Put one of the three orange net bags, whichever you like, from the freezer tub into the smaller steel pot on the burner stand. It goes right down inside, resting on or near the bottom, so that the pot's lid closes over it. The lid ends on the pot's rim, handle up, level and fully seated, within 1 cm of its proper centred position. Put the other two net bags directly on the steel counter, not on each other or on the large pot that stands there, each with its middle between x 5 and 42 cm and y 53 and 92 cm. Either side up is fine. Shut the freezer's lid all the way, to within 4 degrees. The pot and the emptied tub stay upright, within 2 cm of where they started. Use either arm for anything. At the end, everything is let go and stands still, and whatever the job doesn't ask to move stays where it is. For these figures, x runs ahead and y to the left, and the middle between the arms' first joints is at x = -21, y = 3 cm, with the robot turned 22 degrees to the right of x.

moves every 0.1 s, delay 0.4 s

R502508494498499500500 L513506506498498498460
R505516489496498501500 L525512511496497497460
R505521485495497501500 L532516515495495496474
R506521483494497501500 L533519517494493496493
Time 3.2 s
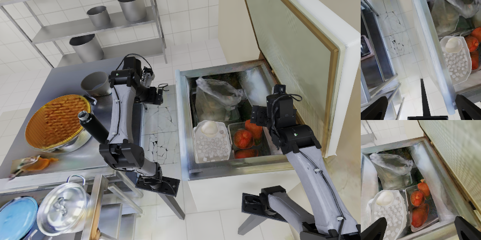C553 R566649363519556581598496480092 L447652391514590541597496475092

R504520483494496500500 L533519517494490496500
R504521483494495500500 L535518516494490496500
R503518486495495500500 L527514514496491497500
R502517486495495500500 L528513512496490497500
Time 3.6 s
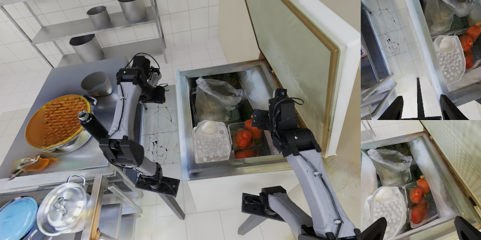C553 R568654360518560578598497480092 L457656394518592536596491475047

R501518486495495500500 L531512510496490497500
R502521484494495500500 L538514510495491497500
R502518486495495500500 L530510510497492498500
R502517486495495500500 L530508509498491498500
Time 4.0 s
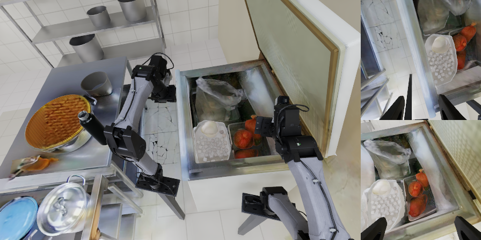C553 R570660356516564576598496482092 L468661396519593530597486481047

R502518486494494500500 L533506507498491498500
R502521484494494501500 L540507506497491498500
R500518486495495501500 L532507506498492498500
R499518486495494501500 L531508504497492499500
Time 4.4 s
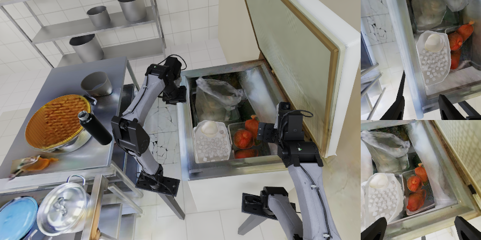C553 R572665352514567573599496484092 L480667397520595524598483487047

R499518486495493501500 L532508501497491499500
R502521484494494501500 L539510500496492499500
R499518486495494500500 L532509499496493499500
R497518486495493501500 L531509498496492500500
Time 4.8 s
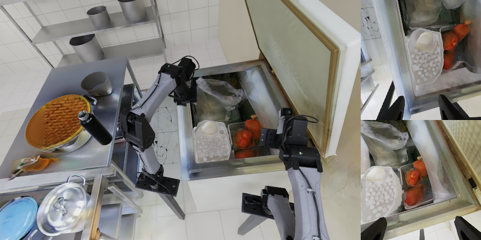C553 R573670348513571570599497486092 L490670397520596520598481492047

R498519486494493501500 L533508495496492499500
R501521484494494501500 L539510492495492500500
R498518486495493501500 L531510492495494500500
R495511491497493501500 L529512491495493501500
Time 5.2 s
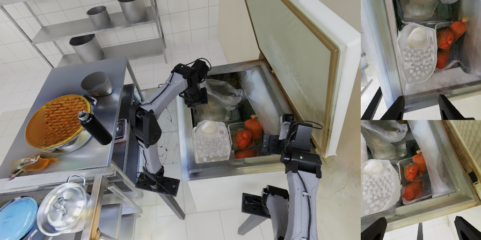C553 R575676344510574567599496488092 L503675395520597515598480498047

R493505495499494501500 L529514488494493502500
R493502497500495501500 L535515485494493501500
R494502497499497501500 L529514485494495502500
R495502497 L525518484494495503500
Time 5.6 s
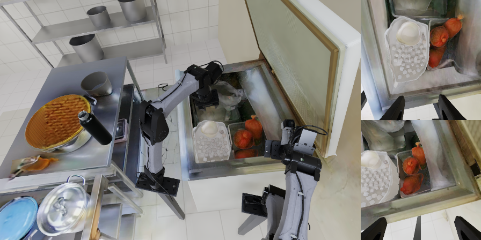C553 R577681340509577563599496490092 L514678392521597512598479503047

R496503497 L525520485494495503500
R497502497 L529524483493495504500
R497502498 L525521484494496503500
R497502498 L523524485494497504500
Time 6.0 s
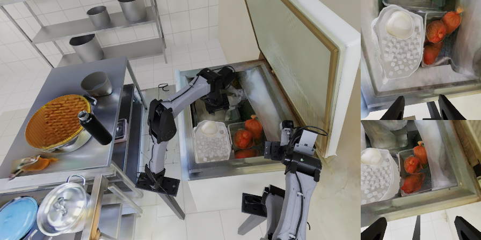C553 R576681340508577563600496492092 L525683388520598509598479507047

R497502498 L521527485494497504500
R497502498 L525532485494498504500
R497502498 L521529486494498504500
R497502498 L519531488495499504500
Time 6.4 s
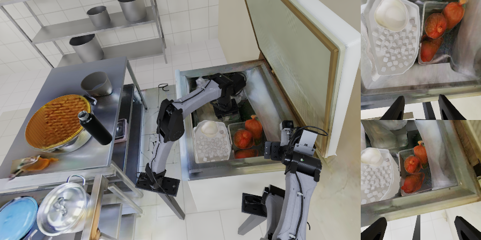C553 R576681340508577563600496492092 L533690383517599504598483510047

R497502498 L518533491495500504500
R497502498 L519538491495501505500
R497502498 L516534491496501505500
R497502498 L514536490496502505500
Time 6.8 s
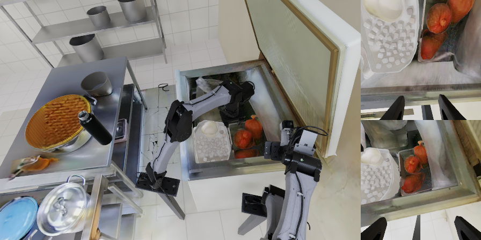C553 R576681340508577563600496492092 L539699379512599500599488511047

R497502498 L513536491496502505500
R497502498 L515540493496503505500
R498501499 L512536493496502505500
L509539491495502506500
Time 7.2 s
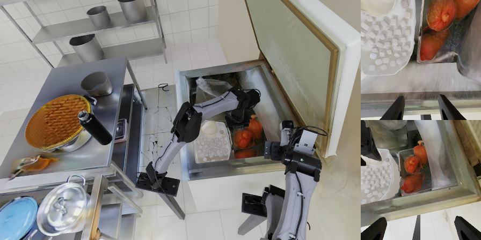C553 R576681340508578563600497492092 L544710378508600497599493510047

L508539490496503505500
L509543490496503505500
L505535490496502505500
L504537491496502505500
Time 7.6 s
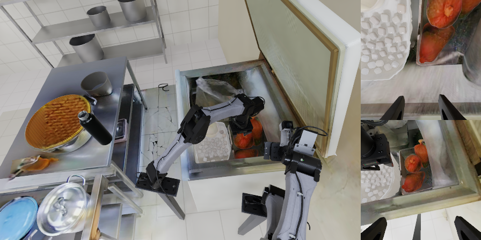C553 R576681340507578562600497493092 L548720377504600495600496508047

L503539491497502504500
L503542490497501503500
L500548488497501504500
L497550487497501504500
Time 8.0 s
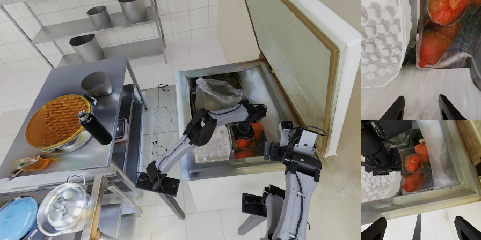C553 R575681340506578562600497493092 L551733375500600493600500505047

L493550486497501505500
L491540488496500505500
L492534489497499504500
L493530490497499503500
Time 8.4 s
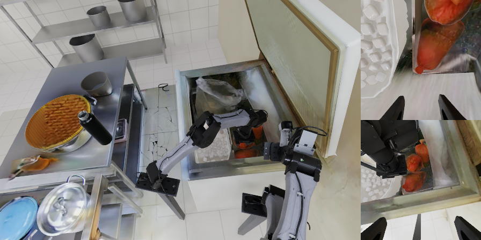C553 R575682340506578562600497494092 L553742374500600493600500504047

L492529489497499504500
L491529488496500505500
L489528487496500505500
L489525488496500505500
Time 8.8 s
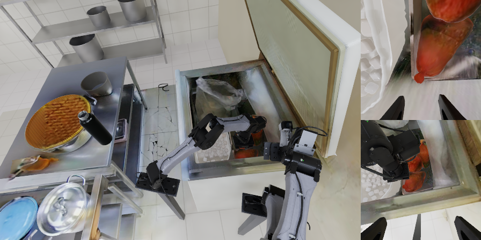C553 R575682340506578562600497494092 L553752373500600493600500504047

L489523488496500505500
L490522489497500505500
L489523488496500506500
L488522488496500506500
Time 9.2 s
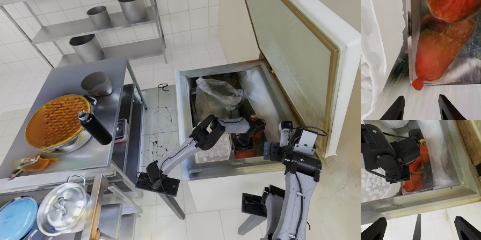C553 R575682340506578562600497494092 L553757373500600493600500504047

L488518488496499506500
L490514489497499505500
L491511490497499504500
L490511490497500505500
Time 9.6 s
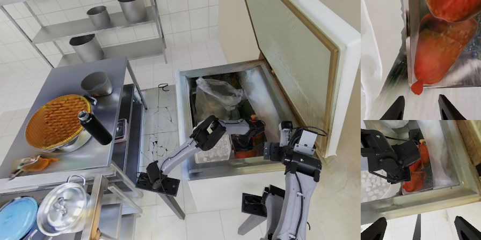C553 R575682340506578562600497494092 L553760372500600493600500503047

L489511490496500505500
L488511489496500505500
L489511489496500505500
L488511490496500505500
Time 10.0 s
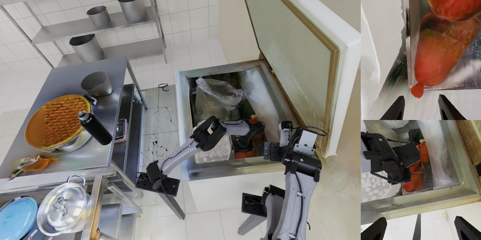C553 R575682340506578562600497494092 L554761372500600493600500504047

L488510490496500505500
L488510490496500506500
L488510490497500506500
L488510490497500506500
L488510490496500506500
L488510489496500505500
L488510489496500505500
L488510489496500505500
L489509490496500505500
L489509490496500505500
L489509491497500505500
L489509491497500505500
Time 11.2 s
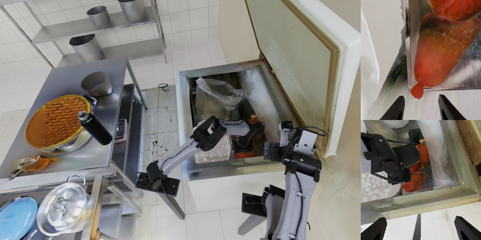C553 R575682340506578562600497494092 L553761372500600493600500504047

L489509491497500505500
L489509491497500505500
L489509491497500505500
L490508492497500505500
L491506493497500504500
L492503495498499504500
L494500497498499503500
L494499497498499503500
L494499497498500503500
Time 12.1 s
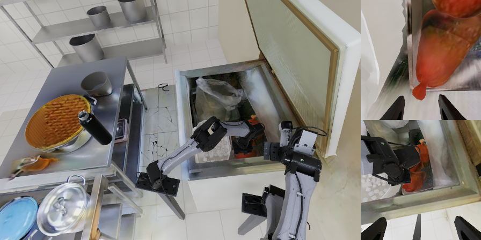C553 R575682340506578562600497494092 L552763371498600492600502503047

L494499497498500503500
L494499497498500503500
L494499497498500503500
L495499497499500503500
